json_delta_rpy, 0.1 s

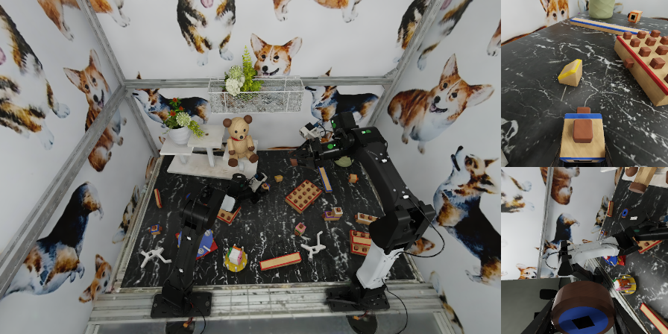R 344 -84 372, 0 95 -31, 28 -30 -91, 51. L 472 -11 27, 47 -80 -38, -86 -51 0, 31. Camera -130 71 884, 65 -2 -76, -3 -100 0

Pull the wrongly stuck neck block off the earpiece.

{"right": {"grip": 0.10}, "left": {"grip": 0.00}}
